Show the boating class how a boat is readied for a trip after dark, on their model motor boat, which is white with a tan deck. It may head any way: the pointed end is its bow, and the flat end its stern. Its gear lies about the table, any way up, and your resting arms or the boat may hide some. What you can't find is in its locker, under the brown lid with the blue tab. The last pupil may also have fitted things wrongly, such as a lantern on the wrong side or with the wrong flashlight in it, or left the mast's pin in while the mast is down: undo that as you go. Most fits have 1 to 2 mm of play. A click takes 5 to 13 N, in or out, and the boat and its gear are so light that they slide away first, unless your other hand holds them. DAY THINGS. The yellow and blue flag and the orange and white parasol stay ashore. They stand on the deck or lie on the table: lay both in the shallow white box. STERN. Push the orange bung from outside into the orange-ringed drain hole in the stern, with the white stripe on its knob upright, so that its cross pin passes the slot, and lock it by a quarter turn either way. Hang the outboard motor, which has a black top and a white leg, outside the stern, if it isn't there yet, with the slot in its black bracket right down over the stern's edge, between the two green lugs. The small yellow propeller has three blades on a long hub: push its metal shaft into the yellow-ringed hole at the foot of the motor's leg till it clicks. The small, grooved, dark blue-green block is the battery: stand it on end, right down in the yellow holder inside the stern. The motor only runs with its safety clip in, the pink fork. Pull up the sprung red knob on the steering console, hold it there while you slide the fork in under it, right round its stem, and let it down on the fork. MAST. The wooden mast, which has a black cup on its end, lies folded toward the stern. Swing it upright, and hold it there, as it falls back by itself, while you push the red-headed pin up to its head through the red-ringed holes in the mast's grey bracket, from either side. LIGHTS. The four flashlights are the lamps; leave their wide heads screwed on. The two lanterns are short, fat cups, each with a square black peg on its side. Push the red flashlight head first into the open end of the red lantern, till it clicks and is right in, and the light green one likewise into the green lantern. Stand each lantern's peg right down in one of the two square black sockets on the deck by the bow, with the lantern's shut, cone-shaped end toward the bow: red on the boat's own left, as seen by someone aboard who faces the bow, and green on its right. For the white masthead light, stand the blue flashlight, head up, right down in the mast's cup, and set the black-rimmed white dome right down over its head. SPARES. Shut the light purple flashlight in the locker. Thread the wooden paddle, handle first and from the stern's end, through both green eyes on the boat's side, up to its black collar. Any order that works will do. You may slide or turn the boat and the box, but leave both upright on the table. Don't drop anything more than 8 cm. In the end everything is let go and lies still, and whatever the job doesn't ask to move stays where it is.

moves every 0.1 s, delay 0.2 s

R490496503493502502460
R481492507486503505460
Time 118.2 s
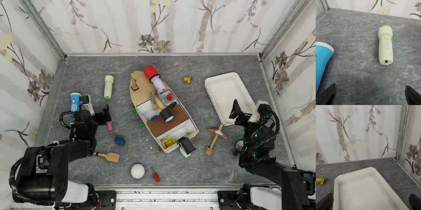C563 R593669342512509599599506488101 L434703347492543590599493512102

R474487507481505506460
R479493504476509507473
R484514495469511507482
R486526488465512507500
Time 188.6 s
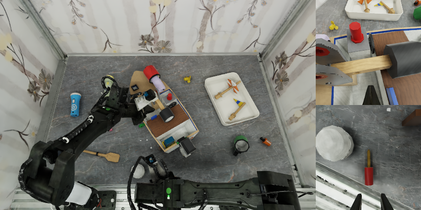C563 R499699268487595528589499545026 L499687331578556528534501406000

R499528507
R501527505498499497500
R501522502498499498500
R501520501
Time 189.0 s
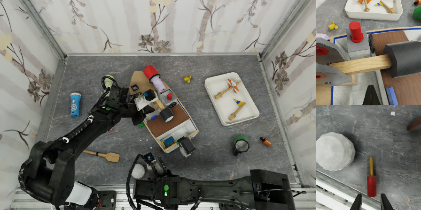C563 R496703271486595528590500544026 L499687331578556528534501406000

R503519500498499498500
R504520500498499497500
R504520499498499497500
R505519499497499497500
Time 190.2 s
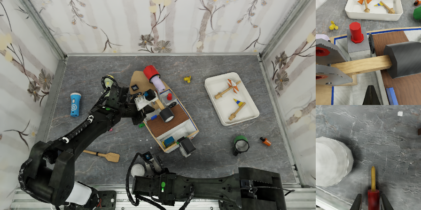C563 R495709273486595528589500545026 L499687331578556528534501406000

R502503498
hold
hold
hold
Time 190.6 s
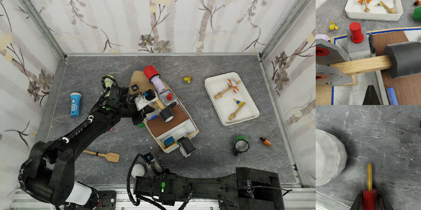C563 R496712272488596527589499545026 L499687331578556528534501406000

hold
R500500500500500500473
R500500500500500500473
R500500500500500500484
R500499500500500500484
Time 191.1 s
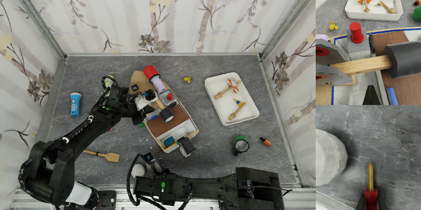C563 R496712272488596527589499545016 L499687331578556528534501406000

R500499500500500500484
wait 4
L510508503
L520515507
L522518508
L520514509
L511504511504497500500
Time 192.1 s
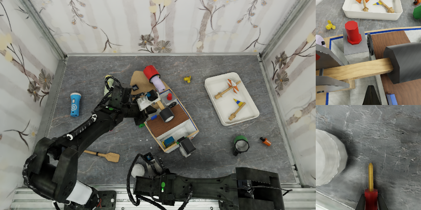C563 R496712272488596527589499545016 L502690331578557526532499405000

L507499511505497500500
L503495509504497500500
L502494506503498500500
L502491503497493496500
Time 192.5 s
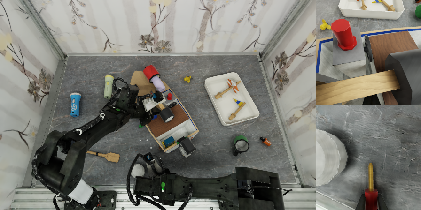C563 R496712272488596527589499545016 L506693332578557526532499405000

L503487499491489492500
L504483497487485489500
L503480495485484487500
L502477494484483486500
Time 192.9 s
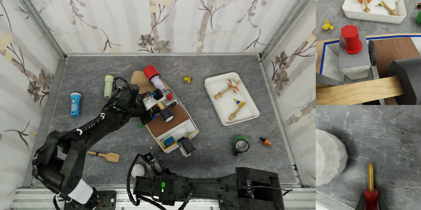C563 R496712272488596527589499545016 L507691333578555528537493408000

L502475495485483484500
L502473497485483483500
L502473497484484482500
L502473498483485482500
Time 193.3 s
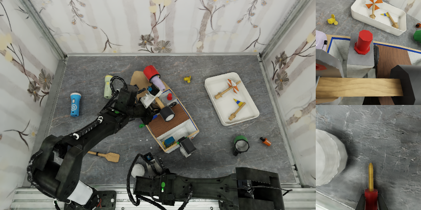C563 R496712272488596527589499545016 L508687332579552532550474418000

L502472498483486481500
L501471500483486481500
L500470500483487480500
L500470502484487480500
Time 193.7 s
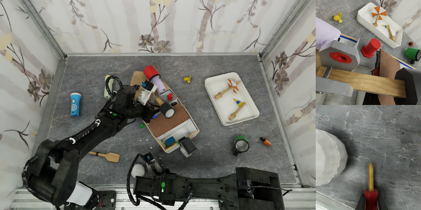C563 R496712272488596527589499545016 L510681331581547535558449436000

L498470503484487480500
L496472505484488480500
L495472506484488480500
L494474507484488480500
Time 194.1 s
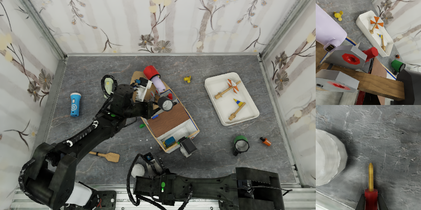C563 R496712272488596527589499545016 L511675332583541537555431453000

L493475507484488480500
L492476508484489480500
L491477509483489480500
L491478509483490480500
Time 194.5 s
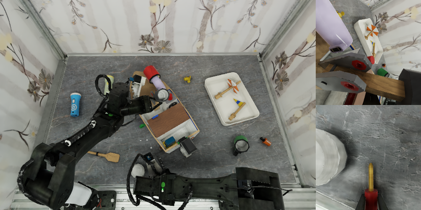C563 R497712272488596527589498545016 L511668335585534540545414476000

L492481509482490480500
L493486507484492482500
L493490507485493484500
L493494506486494486500
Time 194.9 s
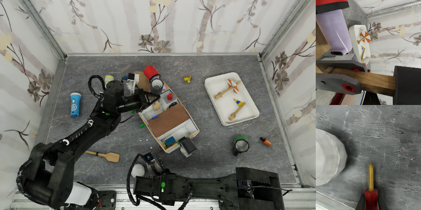C563 R497712272488596527589498545016 L509661339586526543532405494000

L494498504489496490500
L495500502494497493500
L495501502497497496500
L495501502500497498500
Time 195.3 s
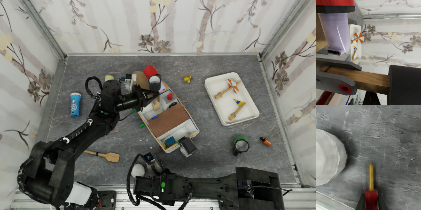C563 R497712272488596527589498545016 L508657341588522543520402508000

L495502502
L495502502
L496502502
L497501502
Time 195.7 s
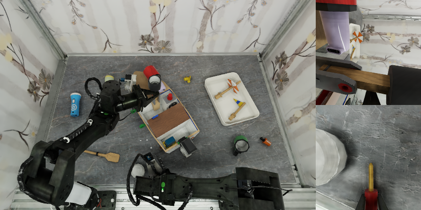C563 R497712272488596527589498545016 L508657341588521543518402510000

L498500502
L499500502
hold
R501485501
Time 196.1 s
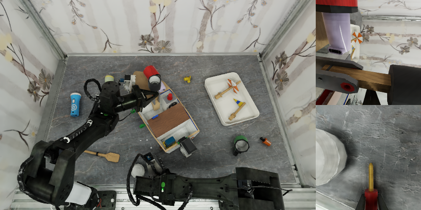C563 R497712272488596527589498545016 L507657341588520544517402509000

R502470501501499501490
R509454505504495501490
R517444509507491500490
R527444517512486497490
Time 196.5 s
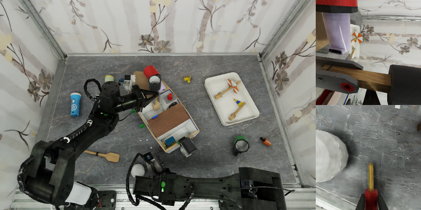C563 R497707272488596527589499546016 L507657341588520544517402509000

R533448525515482495490
R534453531518480493490
R534457533519478493490
R533463533520477491490
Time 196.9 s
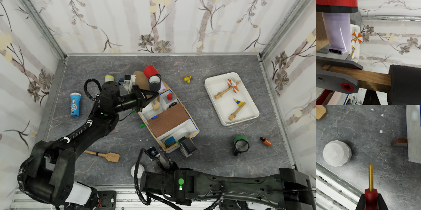C563 R502688276480592533583498556016 L507657341588520544517402509000

R531468533520476491490
R528472534521476490490
R524474534520476491490
R519476536520475492490
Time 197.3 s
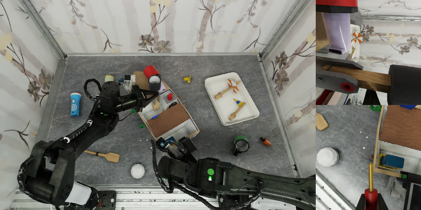C563 R510673285474586544571486569016 L507657341588520544517402509000

R514476537520475493490
R508478536520473495490
R503480536520472496490
R499482537519471497490
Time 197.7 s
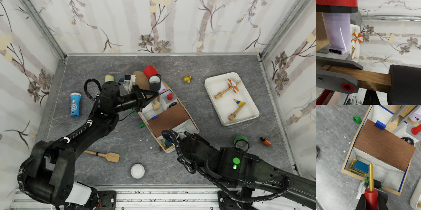C563 R519665296471579553555468577016 L507657341588520544517402509000

R495483538520471497490
R490485539520470498490
R488486539521469499490
R486489542521469499490
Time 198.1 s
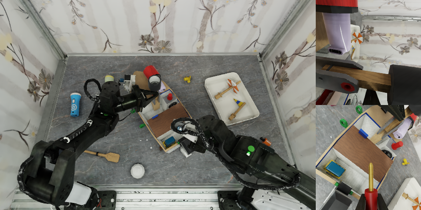C563 R525661308464573558537454581016 L507658341587520544518402509000

R483493543521469499490
R481497544521469499490
R480497544521469500490
R480493531518475502490
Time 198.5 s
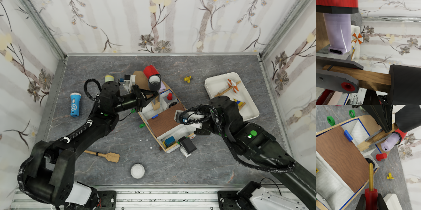C563 R526660321453566559517441579016 L507658341587520545518402509000

R479490532519476503490
R479486536521476504490
R482486534518480504490
R484492537518480503490
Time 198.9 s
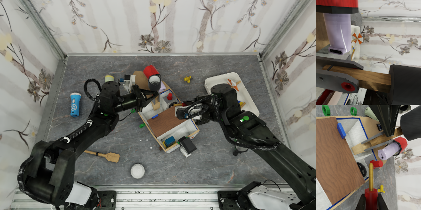C563 R525664331443561555499433574016 L507658341587520545518402509000

R481494536519479503490
R483495535518480503490
R483500534517482502490
R483499529516483502490
